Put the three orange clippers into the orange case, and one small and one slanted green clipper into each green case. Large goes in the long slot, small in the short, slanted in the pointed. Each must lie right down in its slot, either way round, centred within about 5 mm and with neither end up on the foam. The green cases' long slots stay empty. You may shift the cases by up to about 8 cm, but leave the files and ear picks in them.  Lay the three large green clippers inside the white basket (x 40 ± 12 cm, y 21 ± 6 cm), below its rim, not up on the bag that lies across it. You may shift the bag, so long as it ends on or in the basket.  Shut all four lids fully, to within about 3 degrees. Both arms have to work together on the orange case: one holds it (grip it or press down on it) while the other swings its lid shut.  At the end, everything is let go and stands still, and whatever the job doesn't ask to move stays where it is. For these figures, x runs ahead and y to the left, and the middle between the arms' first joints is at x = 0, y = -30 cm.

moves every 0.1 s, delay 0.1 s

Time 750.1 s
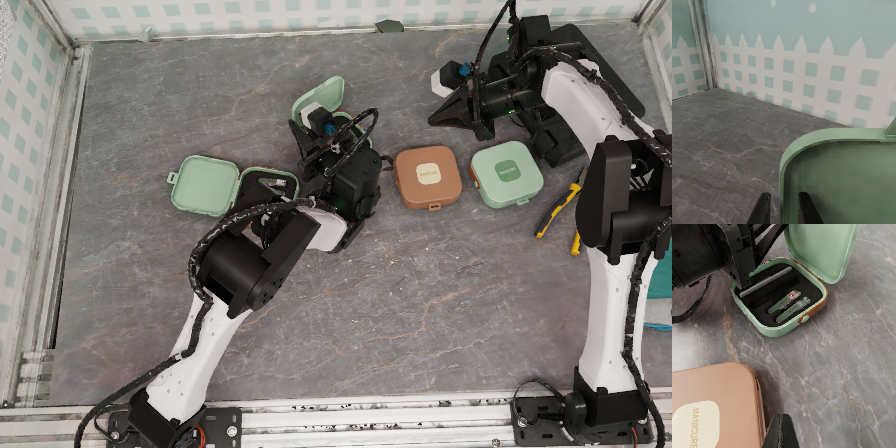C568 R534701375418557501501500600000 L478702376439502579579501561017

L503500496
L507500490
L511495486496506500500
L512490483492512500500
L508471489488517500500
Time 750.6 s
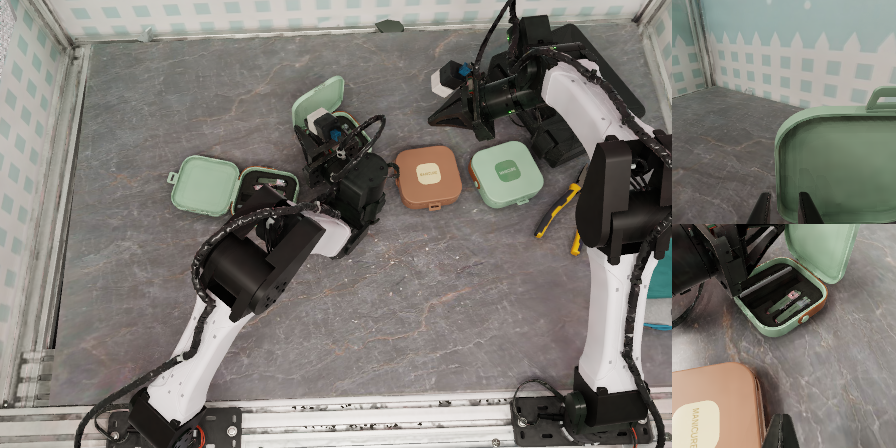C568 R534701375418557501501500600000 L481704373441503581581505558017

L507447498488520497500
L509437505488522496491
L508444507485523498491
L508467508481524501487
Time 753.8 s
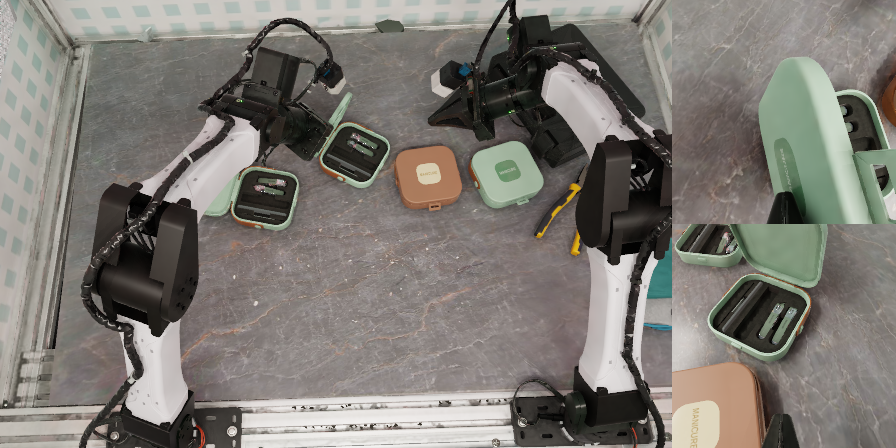C568 R534701375418557501501500600000 L489703371542581542574497432000

L511493496507497495500
L510491500507497495500
L509493498507498495500
L509495498506499495500
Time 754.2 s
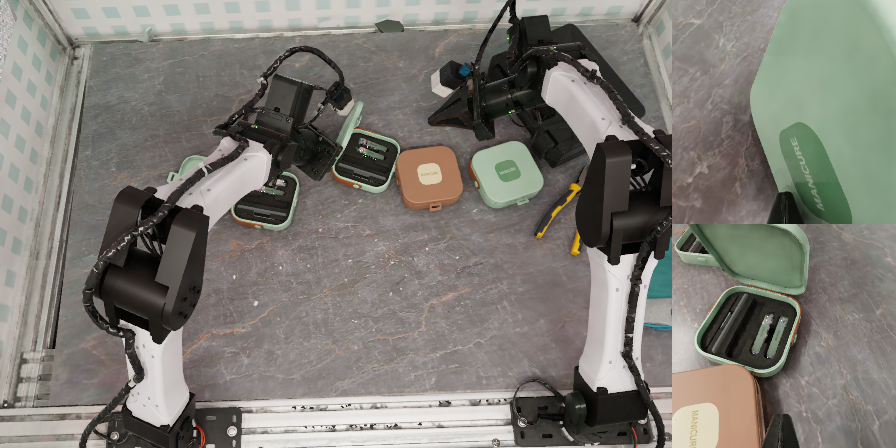C568 R534701375418557501501500600000 L492710367541580543575497434000

L509495498505499495500
L509492500505499495500
L508491501504500496500
L506493501503500496500
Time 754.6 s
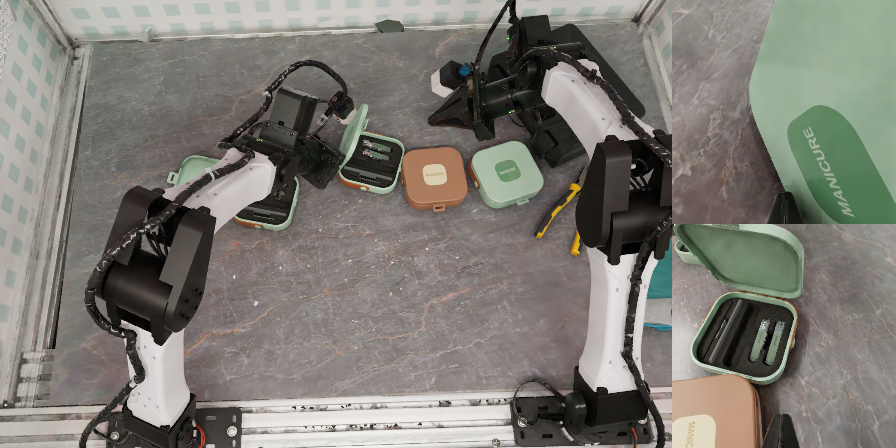C568 R534701375418557501501500600000 L493713366541579545575498434000

L505496500503500496500
L505499500502500497500
L505501499501500497500
L505499500501500497500
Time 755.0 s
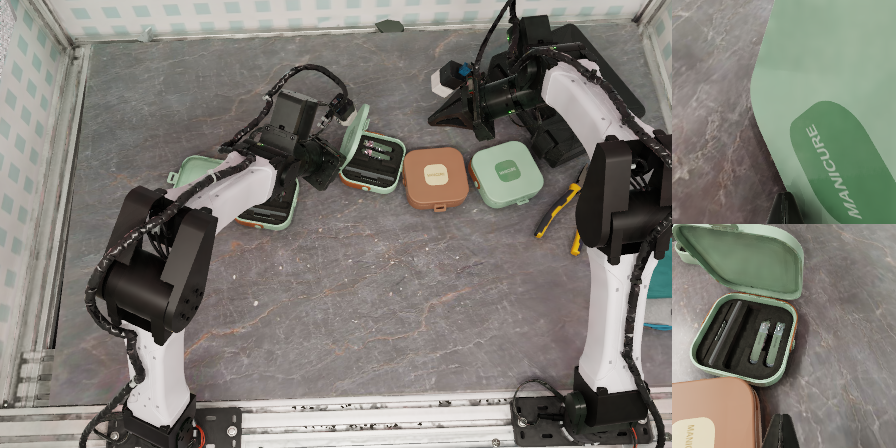C568 R534701375418557501501500600000 L494714366542578546575499434000

L504499500501500497500
L504500499
L504499499
L504499498
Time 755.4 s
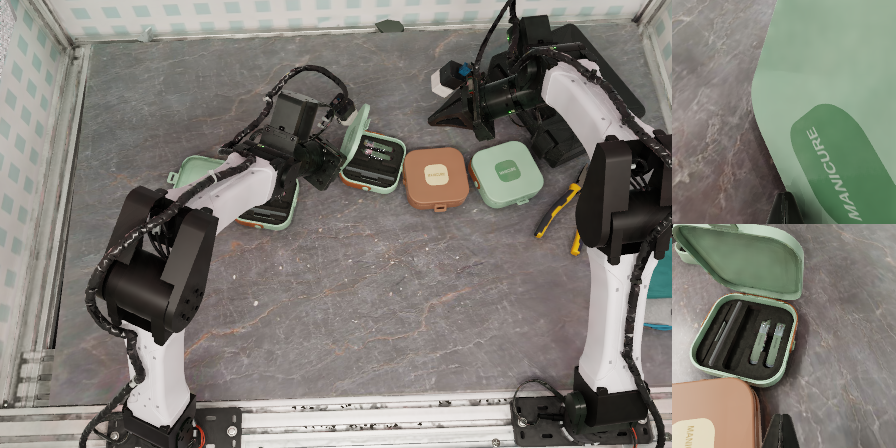C568 R534701375418557501501500600000 L494714366542577547575499434000

L504499498
L503499498
L503499498
L502499498
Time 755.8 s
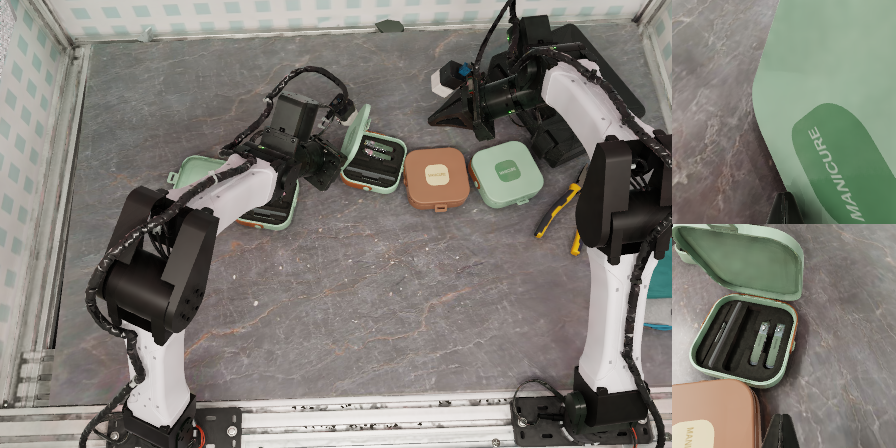C568 R534701375418557501501500600000 L494714366543577548576499434000

L502499499
L502499499
L501499499
hold
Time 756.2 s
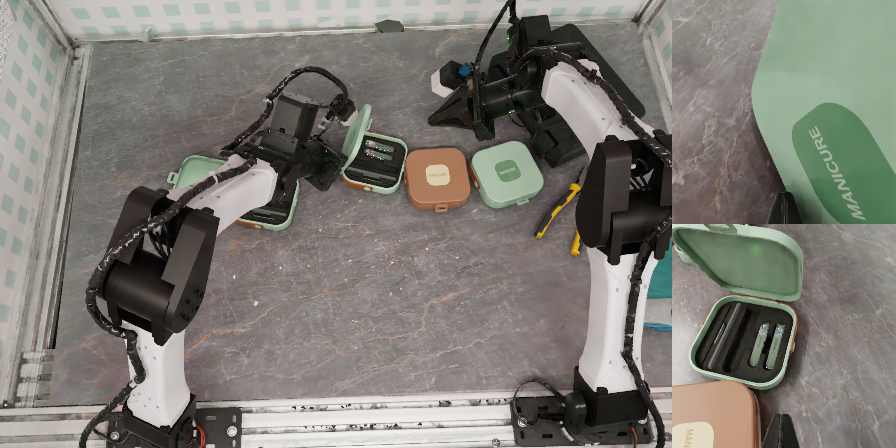C568 R534701375418557501501500600000 L494714366543576548576498434000

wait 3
R502498500 L499497499
R504496500 L497495498
R509491500 L495488495
R512486499 L491482492
